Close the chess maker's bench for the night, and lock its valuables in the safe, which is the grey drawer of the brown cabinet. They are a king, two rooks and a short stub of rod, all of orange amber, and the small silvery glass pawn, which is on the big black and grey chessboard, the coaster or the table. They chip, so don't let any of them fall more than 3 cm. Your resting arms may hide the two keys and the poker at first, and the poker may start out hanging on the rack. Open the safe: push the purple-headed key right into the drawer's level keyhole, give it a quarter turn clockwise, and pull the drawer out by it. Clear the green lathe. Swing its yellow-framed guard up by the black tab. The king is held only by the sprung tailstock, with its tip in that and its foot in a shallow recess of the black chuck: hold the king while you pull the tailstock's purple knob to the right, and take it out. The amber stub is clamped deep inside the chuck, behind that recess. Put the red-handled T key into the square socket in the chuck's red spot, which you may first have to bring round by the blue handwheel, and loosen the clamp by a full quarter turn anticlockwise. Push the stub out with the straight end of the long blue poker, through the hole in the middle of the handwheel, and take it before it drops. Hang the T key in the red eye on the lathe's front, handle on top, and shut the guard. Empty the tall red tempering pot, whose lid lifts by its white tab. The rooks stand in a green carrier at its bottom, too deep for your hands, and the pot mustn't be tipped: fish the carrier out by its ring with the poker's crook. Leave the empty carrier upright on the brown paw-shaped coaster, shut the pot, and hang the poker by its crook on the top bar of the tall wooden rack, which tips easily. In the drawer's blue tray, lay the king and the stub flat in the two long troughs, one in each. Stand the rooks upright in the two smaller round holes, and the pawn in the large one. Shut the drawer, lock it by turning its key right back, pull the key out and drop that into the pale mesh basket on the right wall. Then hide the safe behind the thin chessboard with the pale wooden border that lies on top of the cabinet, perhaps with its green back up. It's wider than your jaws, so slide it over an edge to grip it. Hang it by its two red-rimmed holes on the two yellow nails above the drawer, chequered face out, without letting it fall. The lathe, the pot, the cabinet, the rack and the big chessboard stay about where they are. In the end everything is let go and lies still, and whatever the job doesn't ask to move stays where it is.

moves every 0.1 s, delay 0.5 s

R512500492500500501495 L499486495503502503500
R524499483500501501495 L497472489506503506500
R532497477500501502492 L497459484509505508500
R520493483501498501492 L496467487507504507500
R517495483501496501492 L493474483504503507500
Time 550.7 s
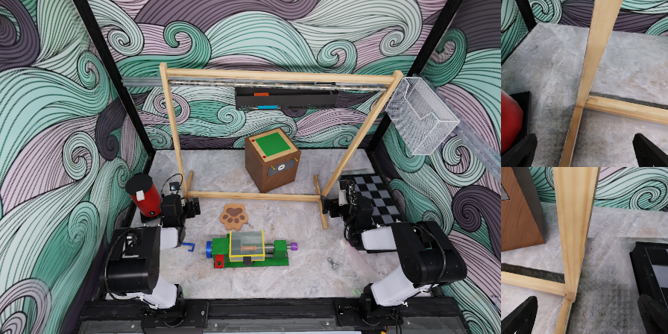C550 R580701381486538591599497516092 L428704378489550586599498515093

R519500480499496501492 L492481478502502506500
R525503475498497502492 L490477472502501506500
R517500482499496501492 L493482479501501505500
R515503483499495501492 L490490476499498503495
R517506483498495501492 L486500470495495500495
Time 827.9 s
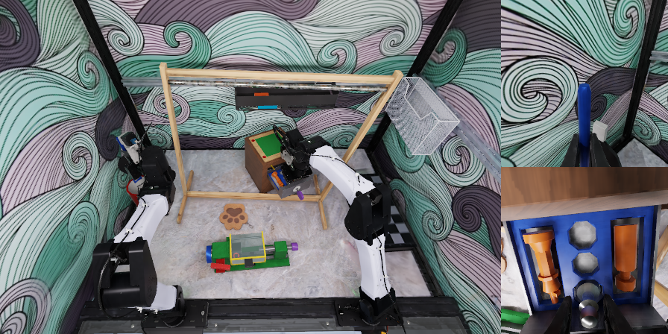C550 R536688388491597523594500535028 L394636381417499556556501583009

R504499491
R505495489
R505492489
R504492491
R504492491
R504493491
R504492491
R504493491
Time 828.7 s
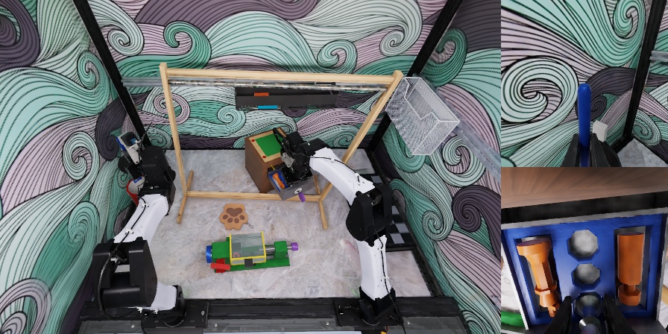C550 R537690387491597523594500535028 L394636381417499556556501583009

R504493491
R504493492
R503495493
R502499496
R501501497
R501501498
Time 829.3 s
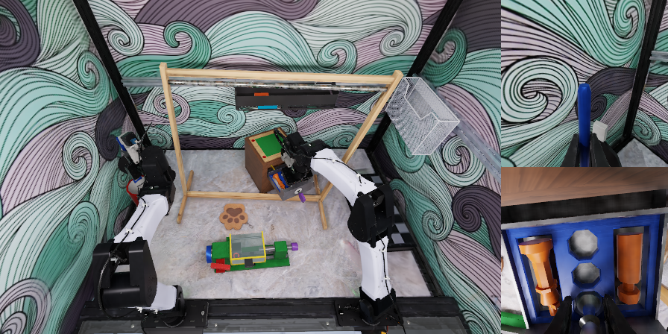C550 R537690387490596524594501535028 L394636381417499556556501583009

R500501498
R501501498
R501501498
R501501498
R500501498
R500501498
R501501498
R501501498
R501490498
R501480497
R501469497
R499465501
R495462506505499502500
R492464508506498502500
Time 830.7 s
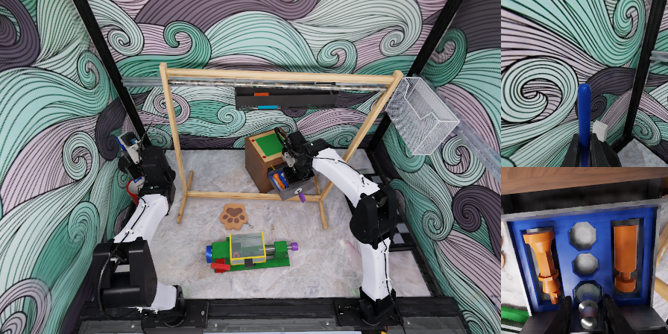C550 R538688386490597524594501535028 L394636381417499556556501583009

R478477505511496507500
R465488501516493511500
R453495497521490515500
R442482506530489521500
R437472515536490525508
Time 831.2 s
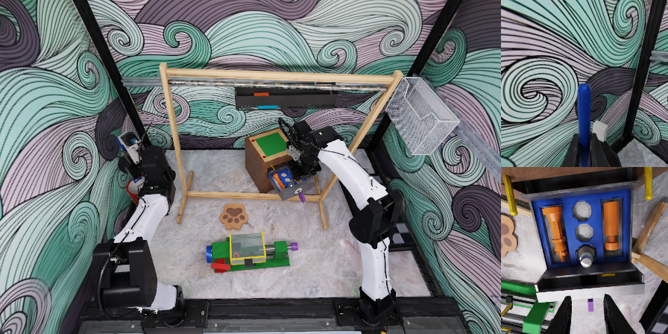C550 R540671380491597521594501534028 L394636381417499556556501583009

R435469520538491527508
R435470520537491528505
R434469518536491528500
R434465517536491529500
R433460514537491529500
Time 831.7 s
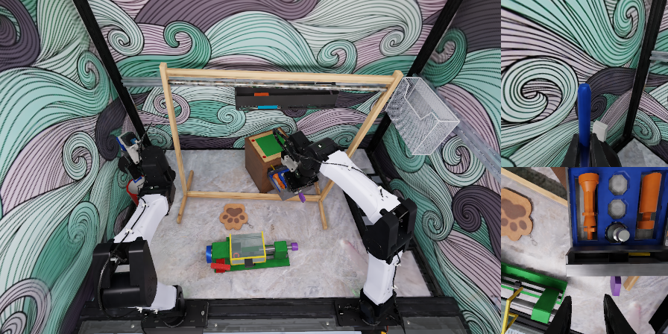C550 R533674368484596522590505542029 L394636381417499556556501583009

R434456512537492530500
R435452510537492531500
R438449509536493531500
R440446507536494532500
R442444505536494532500
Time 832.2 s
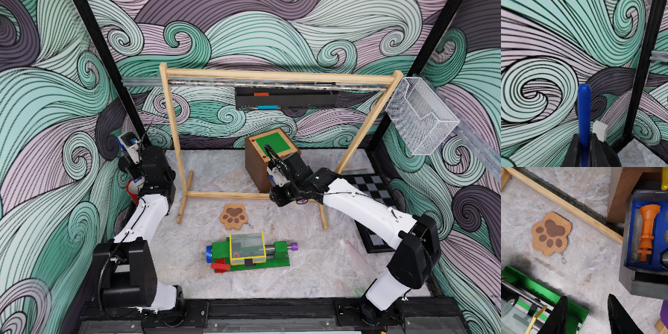C550 R515677362460581542582511557035 L394636381417499556556501583009

R443442502537494533500
R445442500536494533500
R445445498535494532500
R448450495534494531500
R451449493534494532500
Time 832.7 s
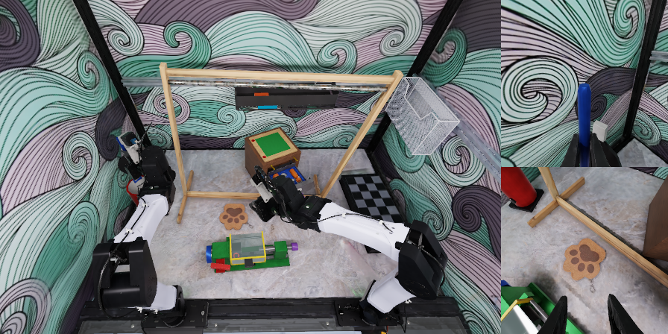C550 R498678357440562551571513569035 L394636381417499556556501583009

R467449497528497527500
R472447496527497527500
R476447494526498527500
R474453492525497526500
R481458492520498522500
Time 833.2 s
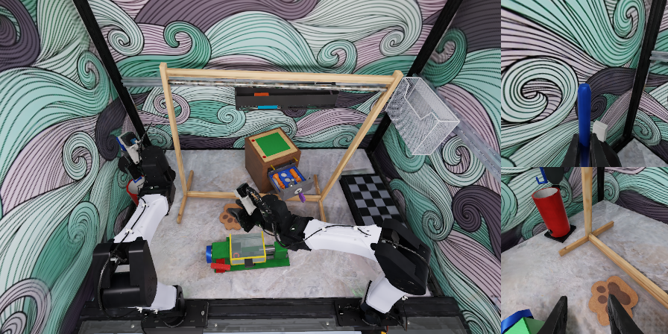C550 R477675351421530553558509581035 L394636381417499556556501583009

R485454494519499522500
R487447495519499522500
R486450494518499522500
R488456492517499520500
R490459493516499519500
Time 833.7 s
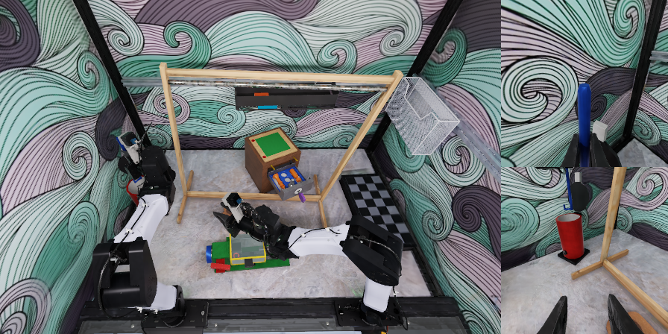C550 R467674348415511551551503586035 L394636381417499556556501583009

R491459493515499519500
R491459493515499519500
R492460493515499518500
R495461493513499517500
R498463494512500516500
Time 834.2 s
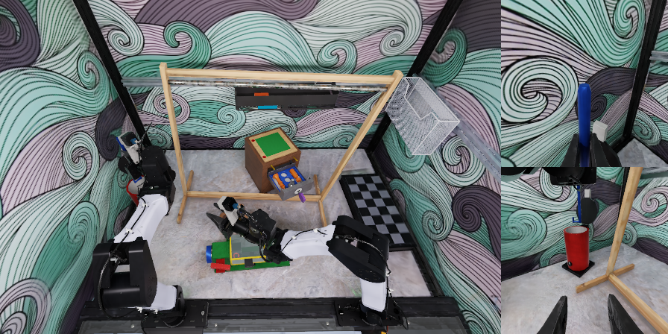C550 R463671347413500549549500587035 L394636381417499556556501583009

R500463495511500515500
R500465495511500515500
R500466495510500514500
R500466495510500514500
R501468495509501513500
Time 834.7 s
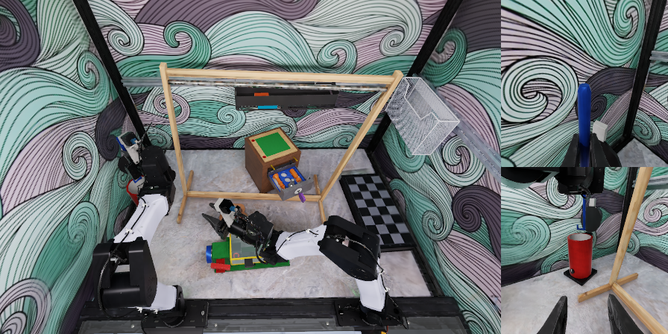C550 R460669346412494548548498588035 L394636381417499556556501583009

R502470496508501513500
R504473498506501511500
R505477500505501510500
R505481500504501508500
R504485501503501506500
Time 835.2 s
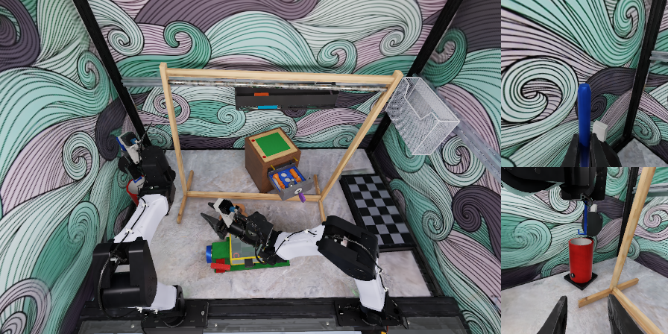C550 R459668346412490547547496588035 L394636381417499556556501583009

R503491501501501504500
R502496502
R501500502
R501501502
R500502502
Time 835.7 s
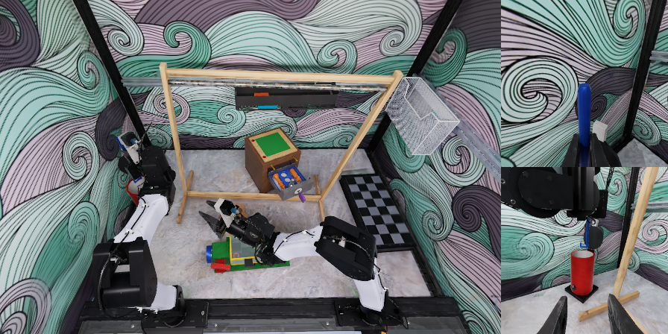C550 R459662344413481546547495588035 L394636381417499556556501583009

R500502501
R500502501
R500502501
R500503501
R500502501
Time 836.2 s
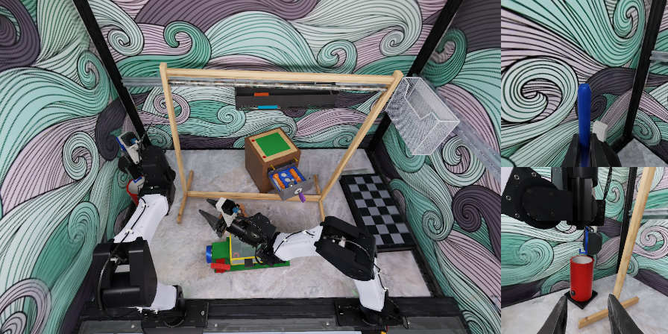C550 R459660344414477546548495588035 L394636381417499556556501583009

R500502500
R500502500
R500502500 L503509501502497499493
L506518502504494499493
L506529503504494499493
L504538503503495499493
L501537500504496498493
L501532500506497498493
L501528500506499499493
L501528500506499499493
L501526500505499499493
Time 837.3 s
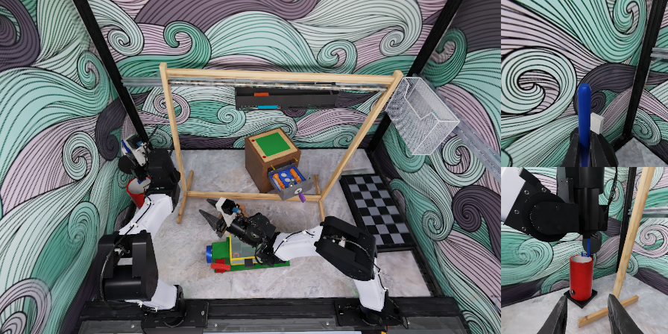C550 R459660345414478546548495587035 L396644382415499553553501585009

L501524500504500499493
L502522500504500499493
L501523499504500499493
L502524500503500499493
L501525500
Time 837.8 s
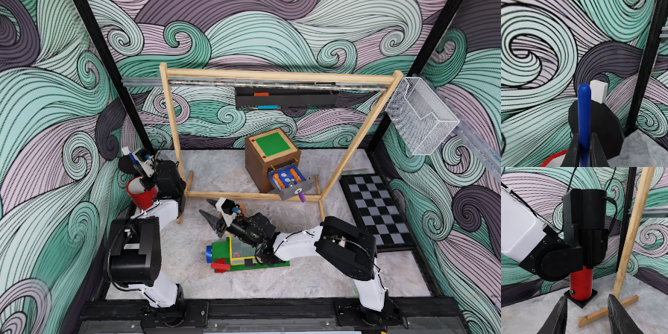C550 R459660345414478546548495587035 L396656382414499551551499586009

L502517499
L501509499
L501503498
L501502499
L499504496500500501493
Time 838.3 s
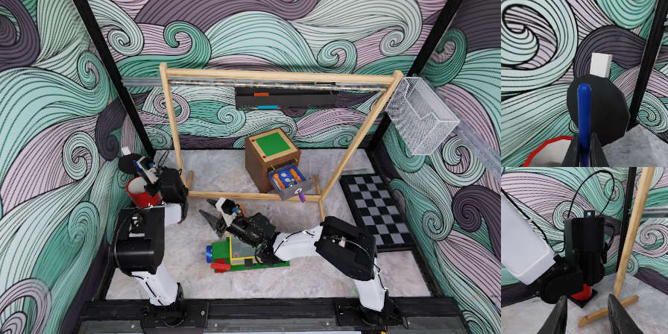C550 R459660345414478546548495587035 L396665383414499551551497586009

L497505493498500501493
L495504491496500502493
L494502490495500503493
L495499493497500503493
L496495495
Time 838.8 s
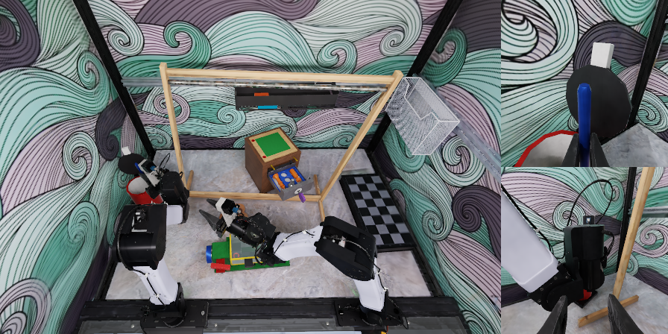C550 R459660345414478546548496587035 L396668383414498551551496586009

L497494497
L497494497
L497488497
L498482498
L498477498
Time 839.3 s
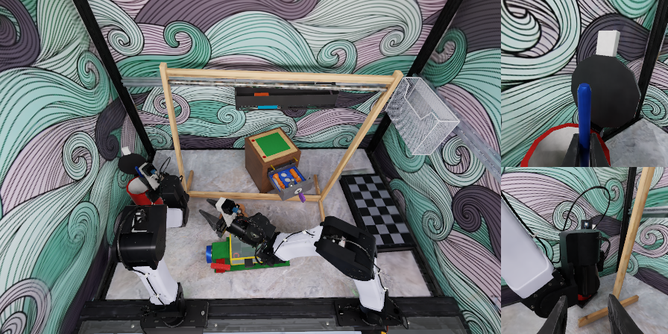C550 R459660345414478546548496587035 L395670380414498551551500586009

L499476500
L499474502
L499471503
L499467502
L499462502
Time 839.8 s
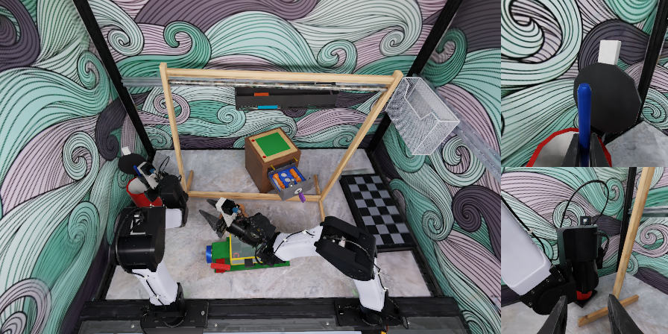C550 R459661345414478546548495587035 L395667380414497551551499586009

L499459501
L498458501
L498460500
L498460500
L498461499
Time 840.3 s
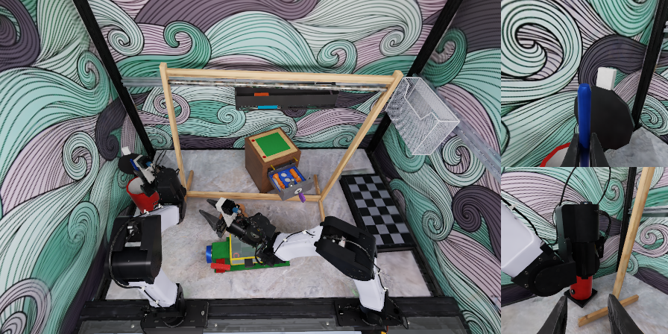C550 R459661345414478546548495587035 L395657380414497551551500586009

L498460499
L498459498
L498459498
L498458497
L498459496
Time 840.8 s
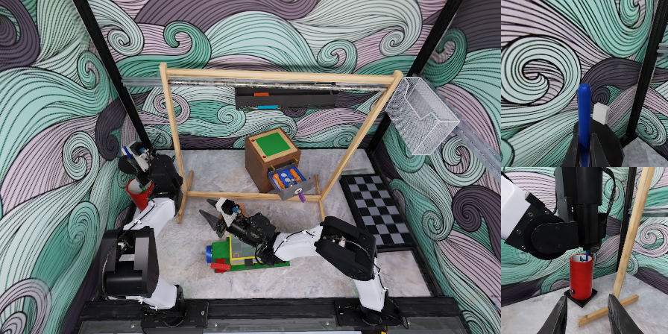C550 R459661345414478546548495587035 L395644380414497551551499586009

L498458496
L498458495
L498469495
L498481495
L498491495
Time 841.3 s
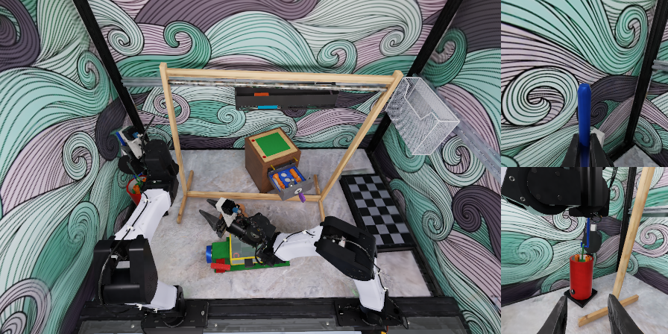C550 R459661345414478546548495588035 L395630381414497551551500586009

L498492496
L498490496
L499489497
L500491498
L501496500
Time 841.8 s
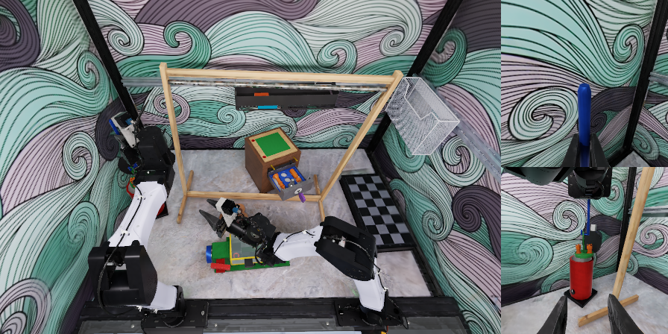C550 R459661345414478546548495587035 L395621381414498551551502586009

hold
hold
hold
hold
hold
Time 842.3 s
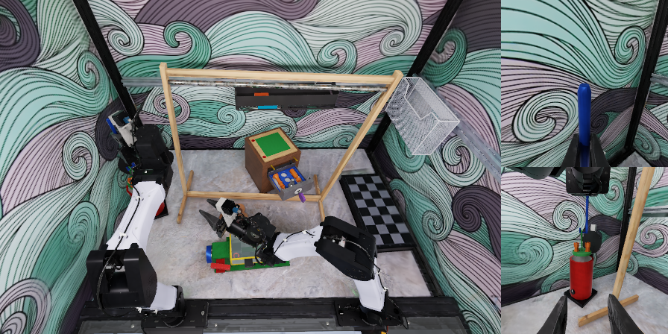C550 R459661345414478546548495587035 L395618380414498551551501586009

hold
hold
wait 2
L500502501
L500502501
R509493509497497498500 L506501500499503500493
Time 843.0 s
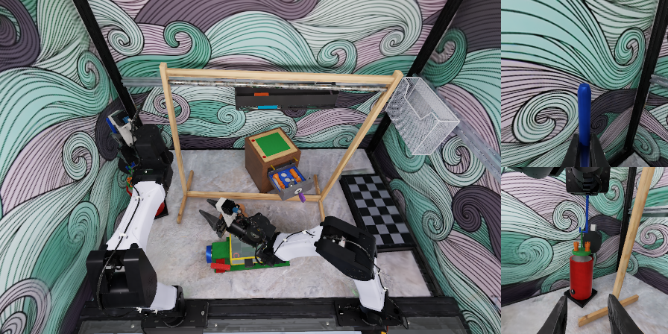C550 R459661345414478546548495587035 L395618380414497551551500586009

R519486517493494496500 L512499499499506500493
R527479523490491494500 L518498498499509500493
R520481517491492496500 L515499496499508500493
R519490508488489494500 L517501497498509500493
R519502502485487491500 L519503498497510500493
R524503503483486490500 L522505499496511500493
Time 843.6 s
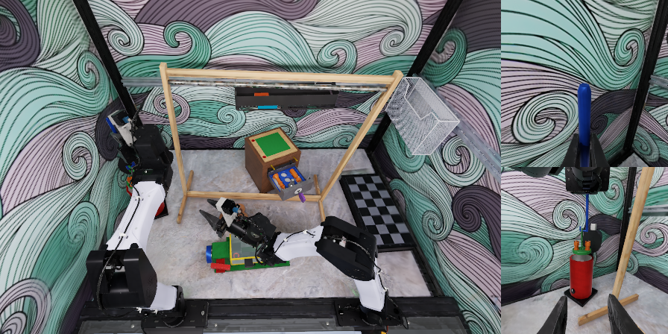C550 R461660346414480546548496588035 L395617380414497552552500586009

R533497503482488492500 L525505497497512500493
R535498497480488493500 L527506496497512500493
R532504491479488493500 L526507496497511499493
R533508490481488492508 L528509496497510499493
R535511489482489492508 L529512496497510499493
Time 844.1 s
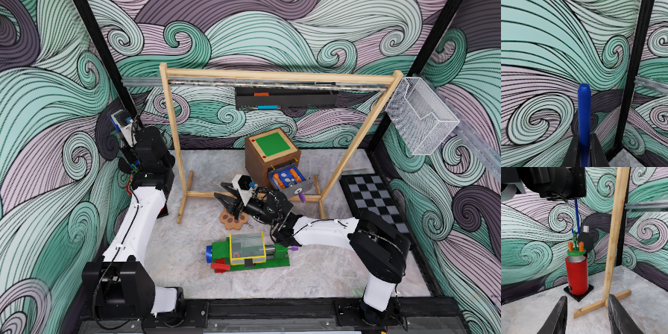C550 R472651354410488542542504591035 L401615379420496560560499580009

R539513490483490492500 L531515495497510499493
R527512489487491493500 L522512496498507499493
R526513490491492493500 L521513495499505499493
R529516492494492492500 L522515493499504499493
R537517494496493491500 L527518492499504499493
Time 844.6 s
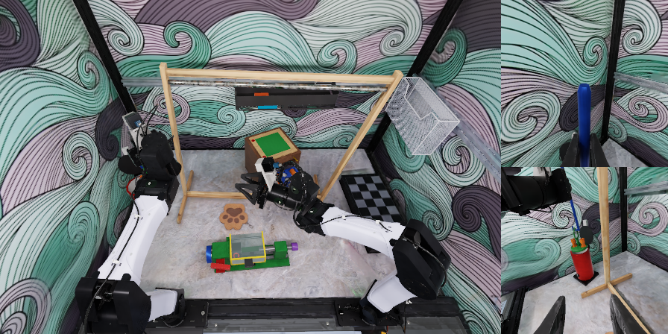C550 R490645356406500535534521592043 L412614377430496572572500570009

R529512495498494493500 L518512492
R527513492502493493500 L515510491
R529517491504493492500 L516512489502498498493
R537520493506493491500 L520516488
R529514495506495494500 L515513490
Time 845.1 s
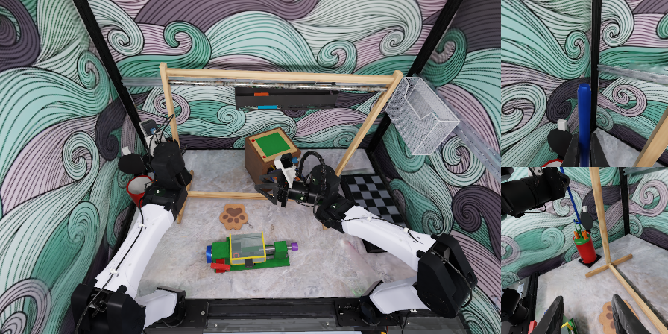C550 R504646356405509531532527591043 L422619376438498578578502562009

R527512489507493495500 L513512490501498499493
R528514485508493495500 L514513489
R536514484509493494500 L519517488
R527510488507494495500 L514513490
R526509483508493496500 L513513490500497499493
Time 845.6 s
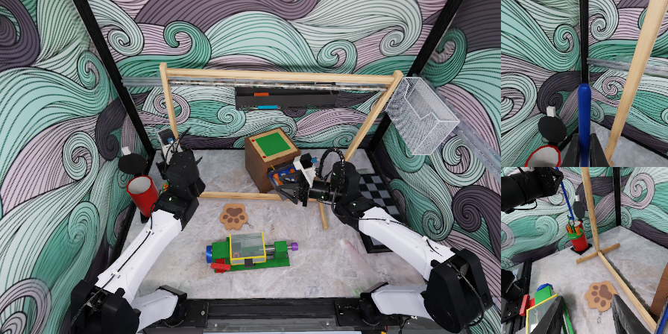C550 R519650358406515531534521592043 L432624374441498581581503559009

R527512480508492497500 L515516491
R535513477510493498500 L520521490499498500493
R526509481508493499500 L516519493
R510507484504492499500 L518522493
R498504487501492500500 L524524491499498501493
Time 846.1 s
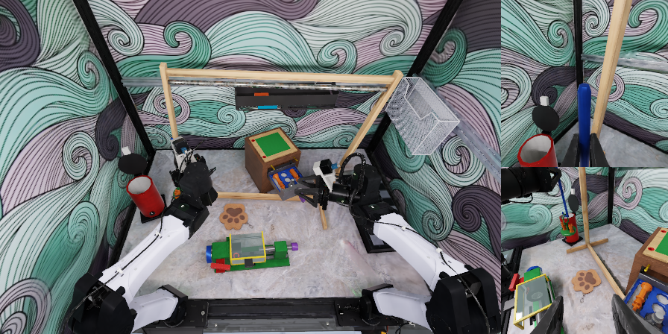C550 R533652356407517533534509593043 L440628371442497582582501558009

R496504490499494500500 L522523492
R497503493499495500500 L524525491498499501493
R497503494498496500500 L525523490498499500493
R497503494498496501500 L521521491
R498502496498497501500 L526524493498501501493
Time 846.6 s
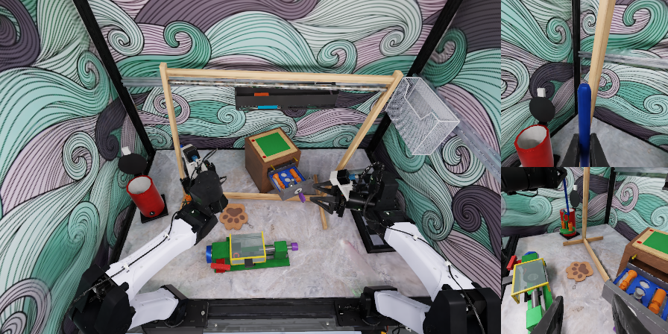C550 R544655352407516532532498595043 L449633368443497582582499557009

R498501497 L527526494498502502493
R499502498 L522523496
R499502500 L526521500498505502493
L528519504499508501493
L530519508499511501493
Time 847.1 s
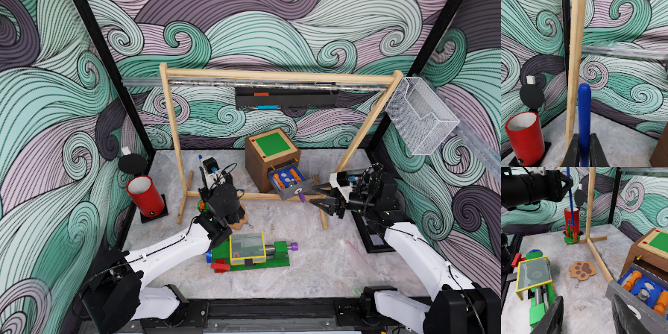C550 R544655351406516530530498595043 L460639365446497584584499554009

L532518512499515502493
L530520514499516501493
L528522514499515501493
L521521511499512501493
L515524508498509501493
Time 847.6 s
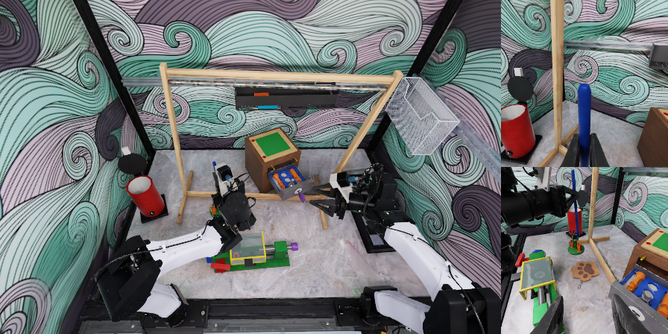C550 R543655350405515528528499596043 L469646365451497587587500549009

L510524504499506500493
L508525503499504500493
L506521502499503500493
L504518501
L503516500
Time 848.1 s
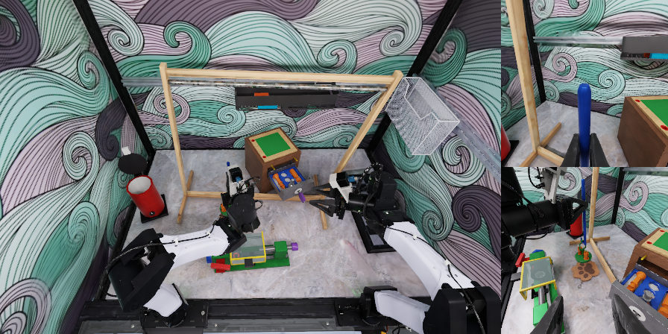C550 R543656350405515528528499596043 L478651370466497594594501534009

L502518500
L502520500
L502520500
L502518500
L502515500
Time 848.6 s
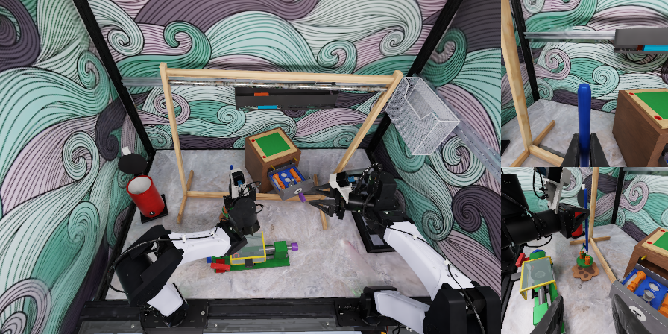C550 R543656350405516528528499596043 L480655370469497595595500531009

L501512500
L502510500
L502511500
L502511500498501502493
L501511500498501502493
